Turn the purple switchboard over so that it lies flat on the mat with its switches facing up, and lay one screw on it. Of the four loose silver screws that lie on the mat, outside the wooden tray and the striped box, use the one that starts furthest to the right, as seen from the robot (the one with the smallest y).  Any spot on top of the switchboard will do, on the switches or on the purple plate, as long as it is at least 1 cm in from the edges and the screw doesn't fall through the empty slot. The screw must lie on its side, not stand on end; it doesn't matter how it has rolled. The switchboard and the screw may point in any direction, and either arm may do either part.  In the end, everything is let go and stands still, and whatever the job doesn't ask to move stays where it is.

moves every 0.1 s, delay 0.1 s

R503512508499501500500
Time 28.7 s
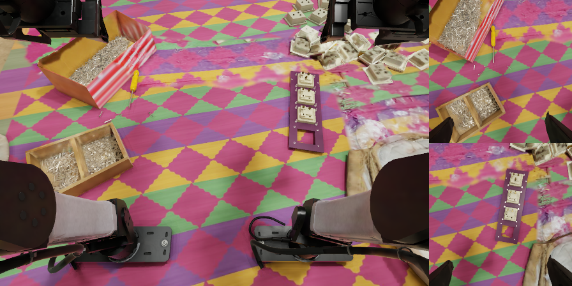C558 R559567343498588548600502500092 L443566340502588548600498500092

R505524516498502500500
R509542527497504500500
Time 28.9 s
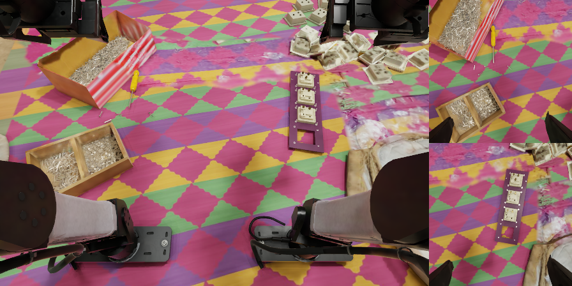C558 R560570345498588548600502500092 L443566340502588548600498500092

R512554533495506500500
R514561535494507500493
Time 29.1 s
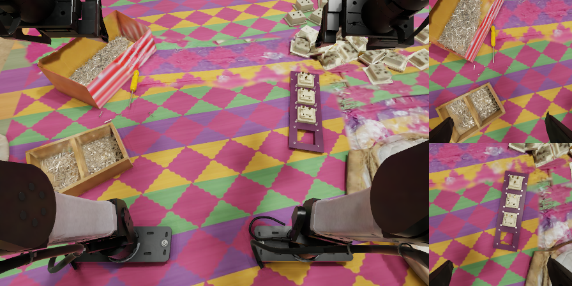C558 R562581353500588547600502497090 L443566340502588548600498500092

R514563535493508500493
R514562535494508500494
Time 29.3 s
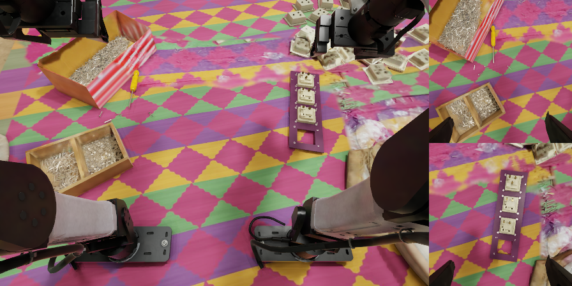C558 R565592360501590544600502493085 L443566340502588548600498500092

R514562535494508500500
R513562535494508500500
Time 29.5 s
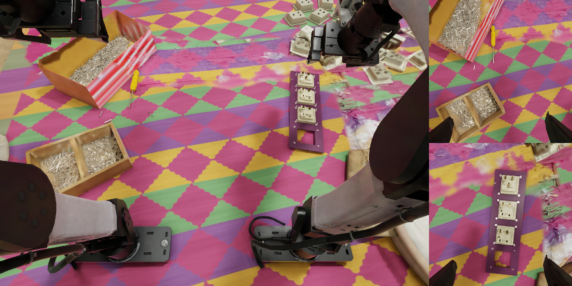C558 R567600365502590543600502491083 L443566340502588548600498500092

R512563535494507500500
R509558528495506500500
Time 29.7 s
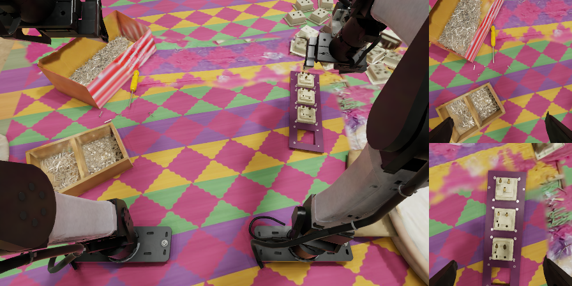C558 R570610371504592540599502487083 L443566340502588548600498500092

R506553520495505500500
R503544510497504499500
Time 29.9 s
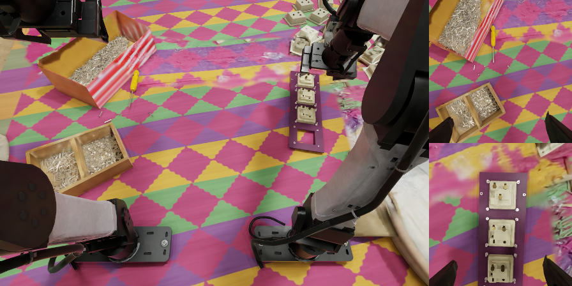C558 R571622376505593537599501484083 L443566340502588548600498500092

R500540504
R498526499
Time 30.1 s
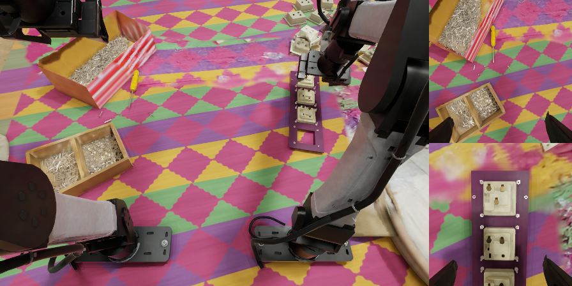C558 R572628376506593537599501483083 L443566340502588548600498500092

R497513499
R498504502
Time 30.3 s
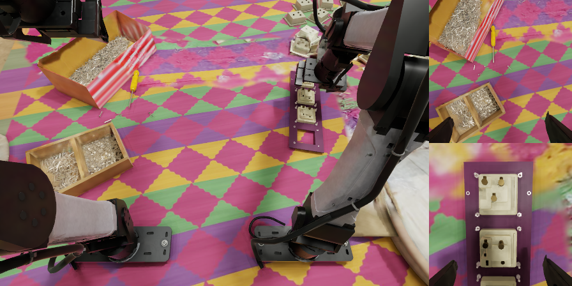C558 R572630375506593535599501483083 L443566340502588548600498500092

R498501503
R498501503
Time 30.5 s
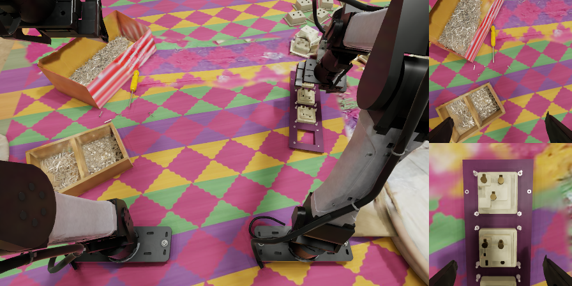C558 R572630376506593536599500483083 L443566340502588548600498500092

R498502503
R498502503
R498502503
R498502503
R498502503
R498502502
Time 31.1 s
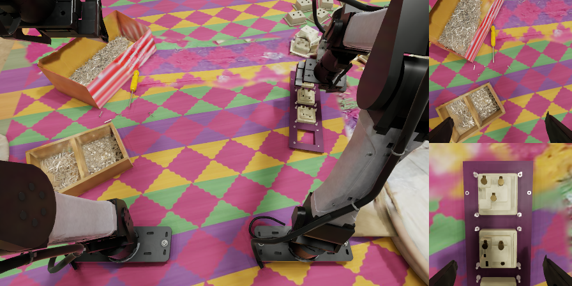C558 R571630376506593536598500483083 L443566340502588548600498500092

R498501501
hold
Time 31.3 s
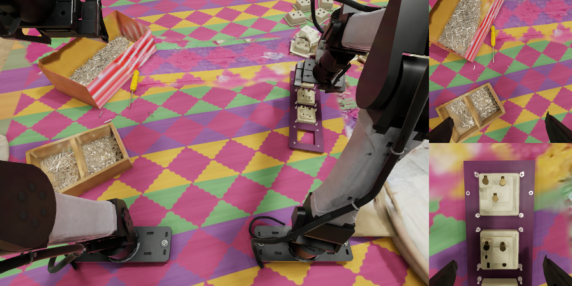C558 R571630376506593536598500483083 L443566340502588548600498500092

hold
hold
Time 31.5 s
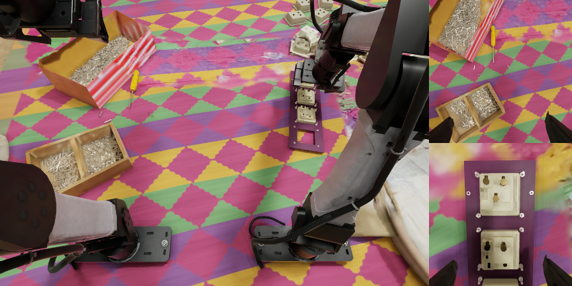C558 R571630376506593536598500482083 L443566340502588548600498500092

hold
R500510501
R499520501
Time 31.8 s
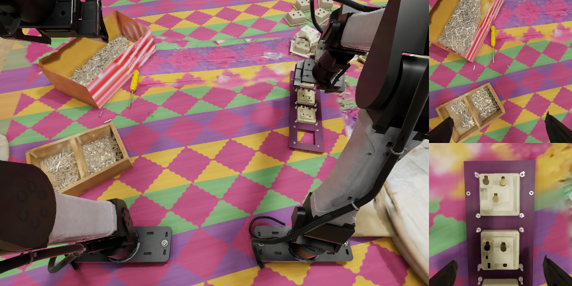C558 R571630377507593537598500482083 L443566340502588548600498500092

R498528497
R498530494497499501500
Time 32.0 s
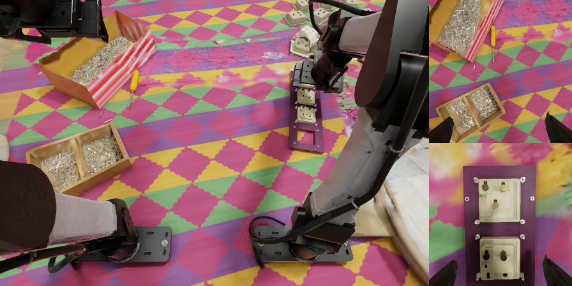C558 R571635377507593537598500482083 L443566340502588548600498500092

R499518495
R499508497
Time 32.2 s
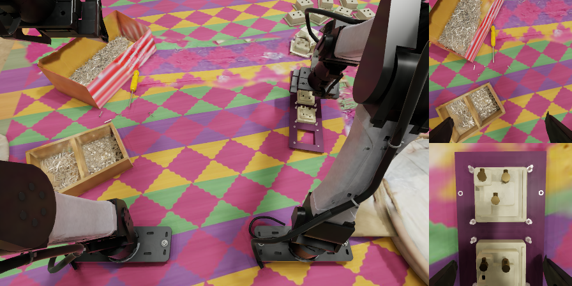C558 R571639377506593536598500482083 L443566340502588548600498500092

R500502499500499501460
R500502498500499501460
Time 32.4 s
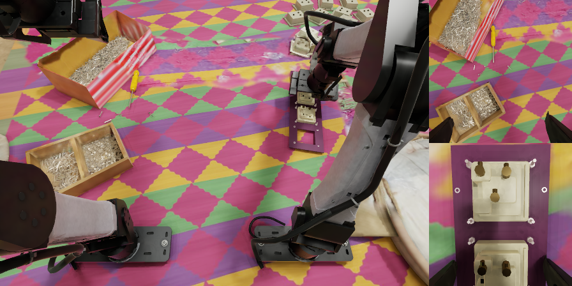C558 R571639377507593536598500482059 L443566340502588548600498500092

R500502498500499501475
R500502498499499500480
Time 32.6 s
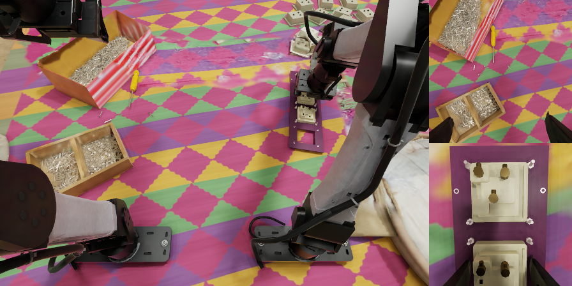C558 R571639377507593536598500482056 L443566340502588548600498500092

R500502497499499500480
R500502498499499501480
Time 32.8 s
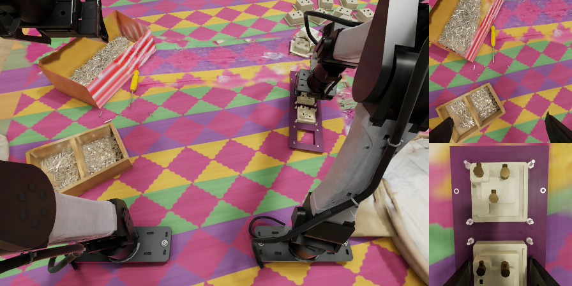C558 R571639377507593536598500482056 L443566340502588547600498500092

R499486498 L505504503500500495500
R499470498 L511508507499500489500
R489456499501499507490 L521515513499501480500
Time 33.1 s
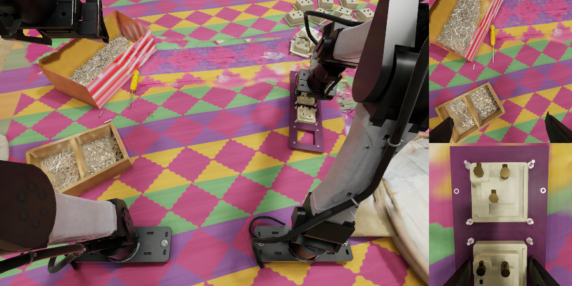C558 R571638375506594533598500482056 L444567340504589546600495500092

R480445503505498513490 L528519519500501472500
R467444509510498523490 L533521520500500467500
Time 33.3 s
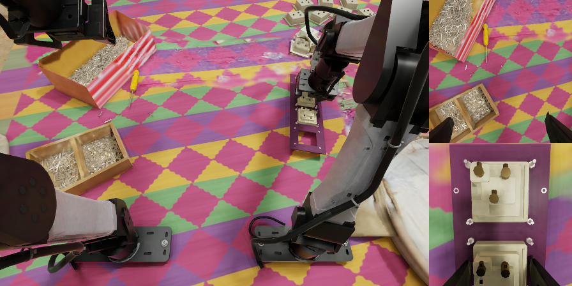C558 R568636371502597526598503482057 L447571343514588546599485499092

R458444516515498529490 L537519520499500464500
R451447515515498534490 L539518519499501462500
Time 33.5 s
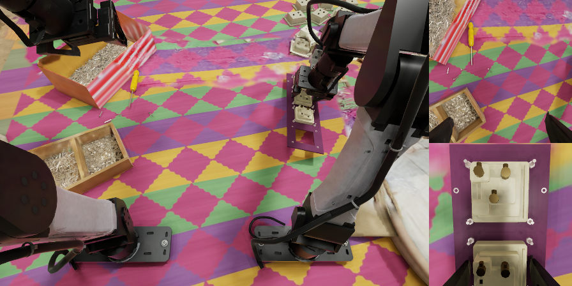C558 R561631371486595529597519483057 L453577348531583546594466499092

R447449511514498537490 L539517519499501461500
R445450508513498539490 L540516518498501460500
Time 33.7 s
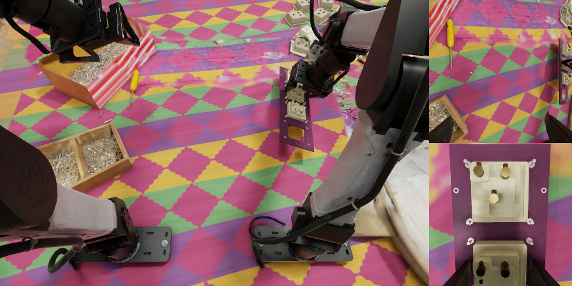C558 R554628372471590532592535483056 L458581351545577546587450498092

R443450505512498540490 L540514517497501460500
R441452501511497540490 L539513516497501460500
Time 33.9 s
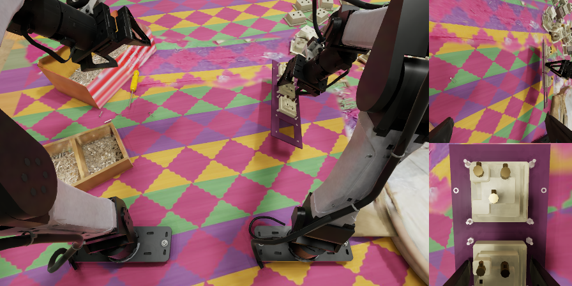C558 R547624373457583536585551484056 L463585355558567546577436498092

R439454497509496541490 L540512514496502459500
R438453495509495542490 L539511512495502460500
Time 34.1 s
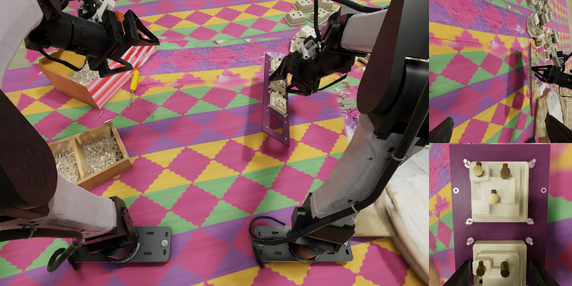C558 R539622373443573539575565487056 L467589360568555548565424497092

R439451493508495543490 L540510509493503461500
R442450491507495542490 L537508505491504464500
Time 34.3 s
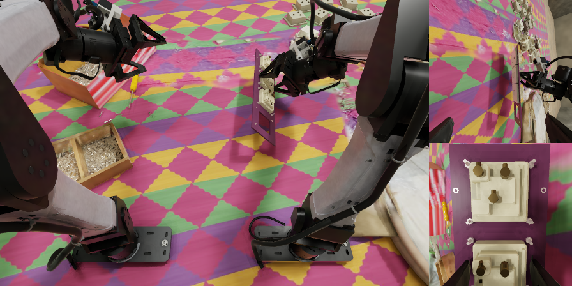C558 R531619374432560542562578491056 L472592364576542549552415493092

R444450488504494542490 L533508501489505467500
R451452485501494538490 L528507499488505471495
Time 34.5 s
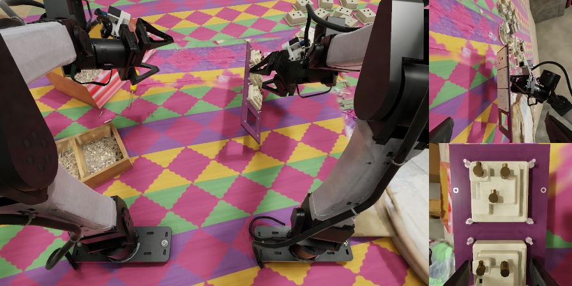C558 R525617375424548545552585496056 L475593366581533549542410491092

R457456483498493535490 L525507497486505474495
R464461482496493531490 L522507496486505477500
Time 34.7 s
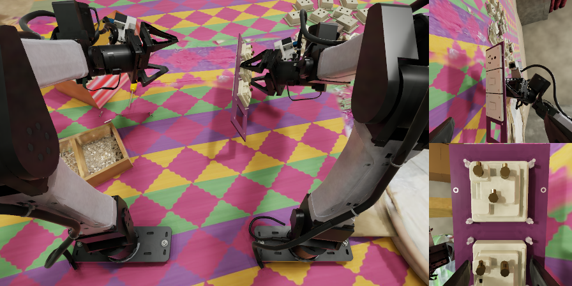C558 R517611375416530545535594502056 L479595367585521548529405490088

R469465482494493527490 L520508497486505479500
R472473483492493524490 L519510497485504481500
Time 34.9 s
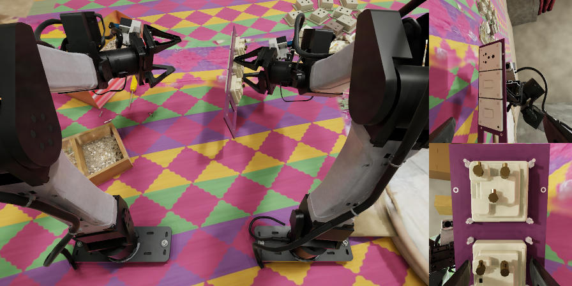C558 R513606373412518545523597506056 L481595368587513547521403489088

R475480485491493522490 L517512497484504482500
R478489487489493519490 L517512498484504483500
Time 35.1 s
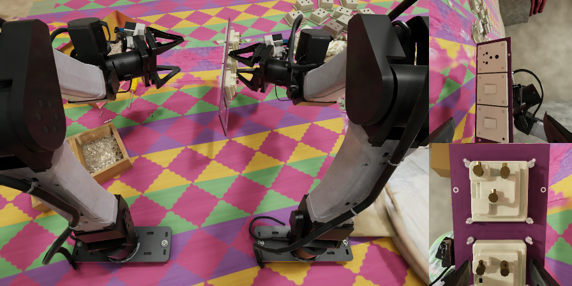C558 R509602372410508543513599509056 L483596369588507546513402489088

R481495489487494517490 L516512499485505483500
R488496492489495511490 L522513498485504487500
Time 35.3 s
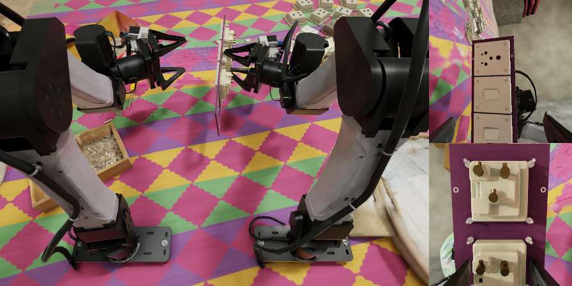C558 R506602371409503541506600507056 L485597370589502545508401488088

R494497494491496507490 L528516498484504491500
R499495496496497503490 L522510498489502495500
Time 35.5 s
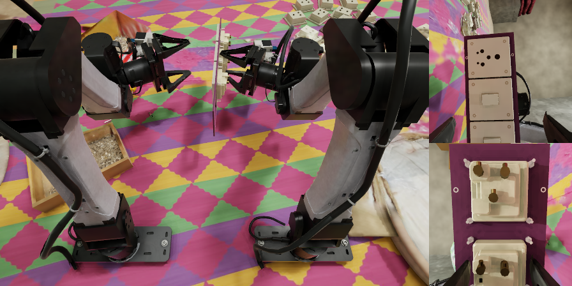C558 R505603371408501540501600499056 L490600368591501541501400498088

R499494497499498502490 L511504501494500498500
R499494497 L503501502497499499500
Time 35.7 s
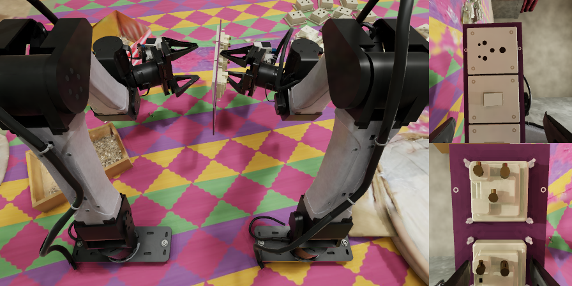C558 R505603371408501540500600497056 L491601368591501541501400500088

R499494497 L502500501
R499495497502498500490 L502499501
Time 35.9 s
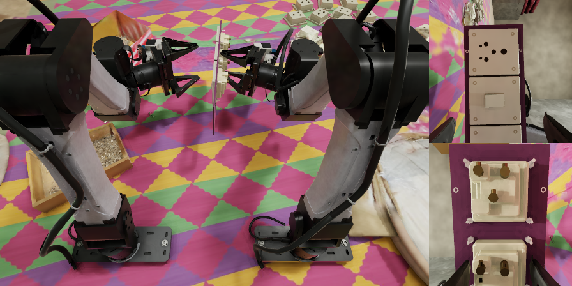C558 R505603371408501540500600496056 L491601369591501542501400501088

R499494497503498500490 L502499500
R499494497503498500490 L502499500
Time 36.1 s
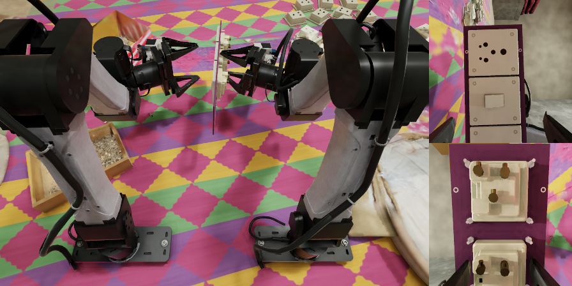C558 R505603370408501540500600496056 L491601369591501542501400501088

R499494498503498500490 L502499500
R499495498503498500490 L502499500
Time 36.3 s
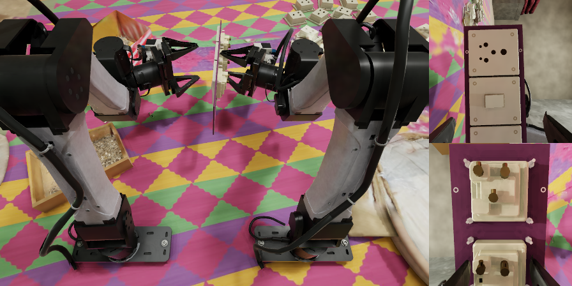C558 R505603370408501540500600496056 L491601369591501542501400501088

R499494497503498500490 L502499500
R499494497503498500490 L502500500
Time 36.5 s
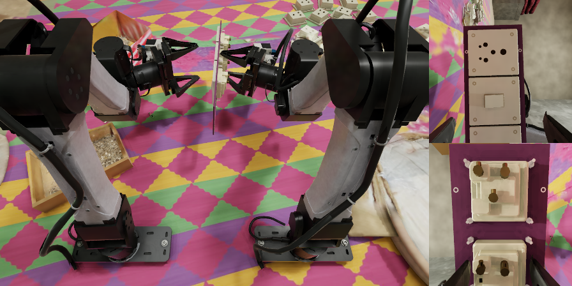C558 R505603371408501540499600496056 L491601369591501542500400501088

R499494497503498499490 L502500500
R499494498503498499490
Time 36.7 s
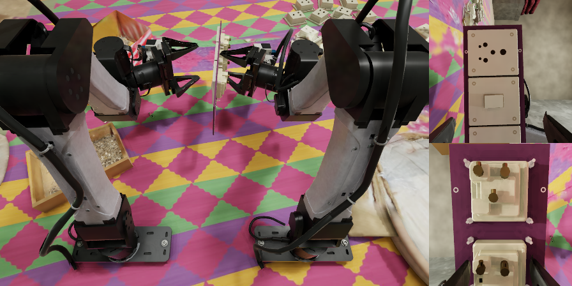C558 R505603370408501540499600495056 L491601369591501542500400502088

R499493498503498499490
R499491498505498500490
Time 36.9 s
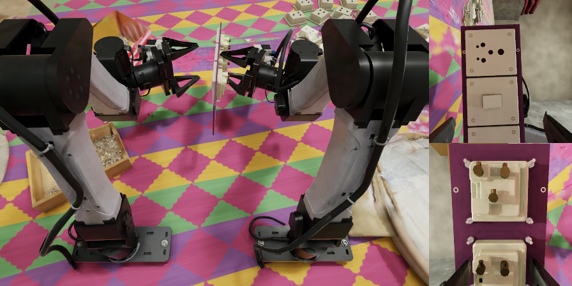C558 R505604370408502540499600494056 L491601369591501542500400502088

R499491498505498500490
R499491498505498499490
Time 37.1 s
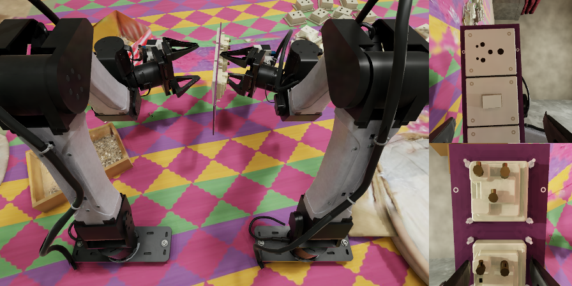C558 R505603370408501540499600496056 L492601369591501541500400502088

R499493498503498499490
R499492498504498499490
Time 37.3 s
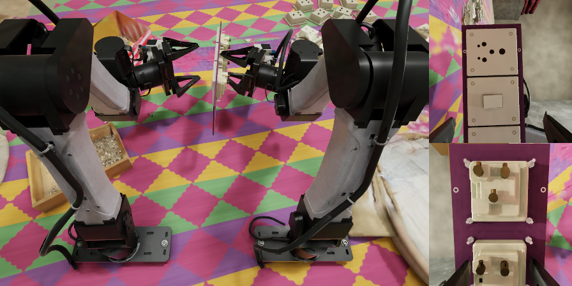C558 R505604370408502540499600494056 L492601369591501541500400502088

R499490498506498500490
R499490498506498500490
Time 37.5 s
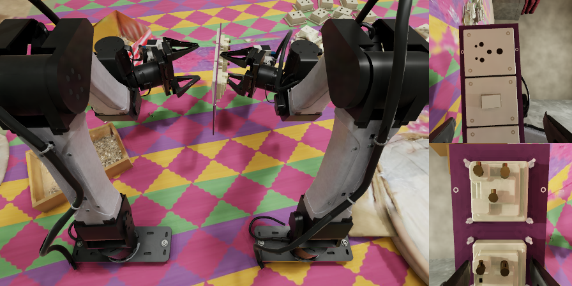C558 R505603370408501540499600495056 L492601369591501541500400502088

R499491497505498499490
R499493498503498499490
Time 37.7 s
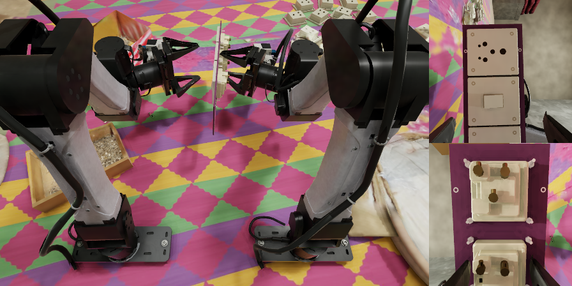C558 R505603370408501540499600495056 L492601369591501541500400502088

R499493498503498499490
R499491498505498500490
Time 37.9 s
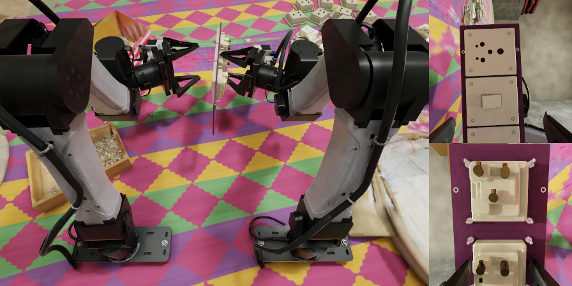C558 R505604370408502540499600494056 L492601369591501541500400502088

R499490498506498500490
R499490498505498499490
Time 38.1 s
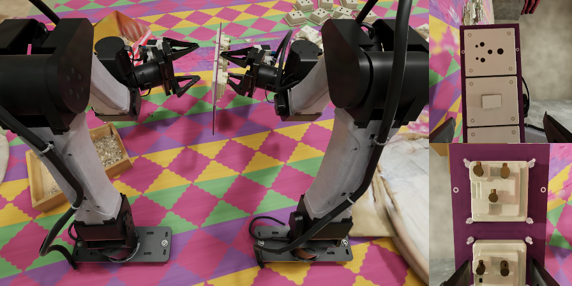C558 R505603370408501540499600496056 L492601369591501541500400502088

R499493498503498499490
R499492498504498499490
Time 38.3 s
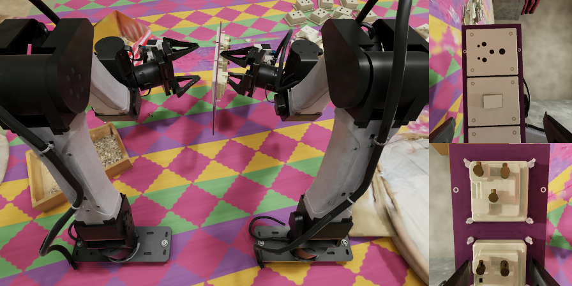C558 R505604370408502540499600494056 L492601369591501541500400502088

R499490498506498500490
R499490498506498500490
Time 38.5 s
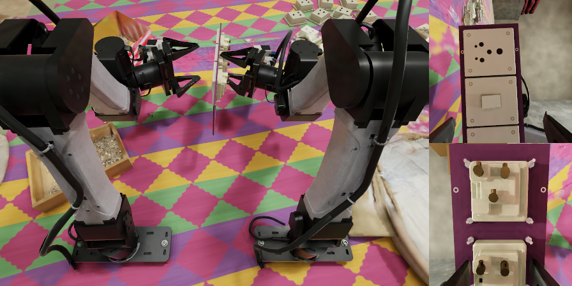C558 R505604370408502540499600494056 L492601369591501541500400502088

R499491498505498499490
R499493497503498499490
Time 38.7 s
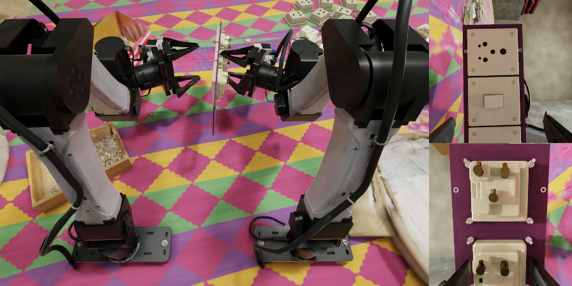C558 R505604370408502540499600495056 L492601369591501541500400502088

R499492498504498499490
R499490498505498500490
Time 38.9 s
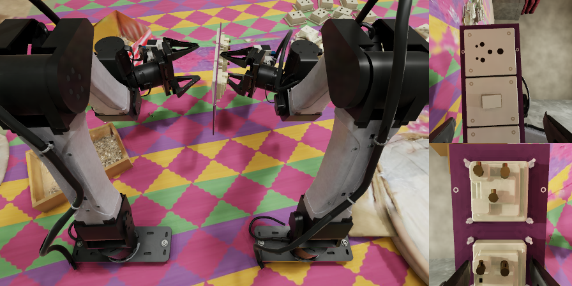C558 R505604370408502540499600494056 L492601369591501541500400502088

R499490498505498500490
R499491498505498499490 L509504500499500500500
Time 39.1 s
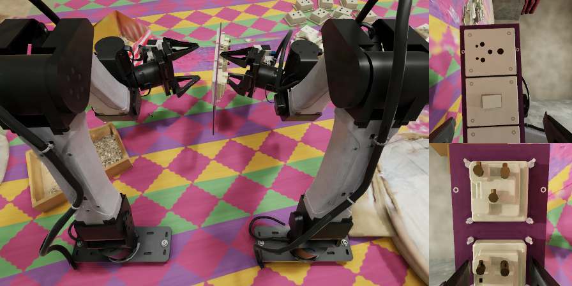C558 R505603370408501540499600495056 L492601369591501541500400502088

R499492498504498499490 L518508499498500501500
R499492498504498499490 L522509499
